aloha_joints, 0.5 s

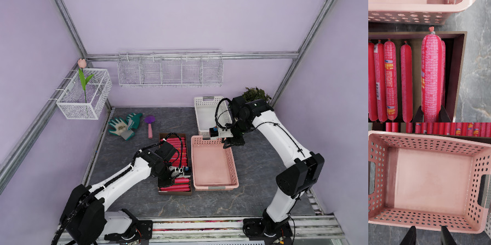R joints 22 103 108 -89 -19 -74, 299 -126 210, -3 35 -94, 100 10 0, 28. L joints -36 77 53 -54 14 50, 180 115 90, 1 -32 -95, -100 -4 0, 15. Camera -113 67 870, 64 -1 -77, -2 -100 0
[-0.637, 1.337, 0.926, -0.947, 0.250, 0.867, 0.17, 0.381, 1.803, 1.878, -1.549, -0.329, -1.285, 0.30]

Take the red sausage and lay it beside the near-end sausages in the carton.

[-0.626, 1.363, 0.932, -0.934, 0.252, 0.866, 0.11, 0.381, 1.805, 1.878, -1.557, -0.329, -1.285, 0.29]
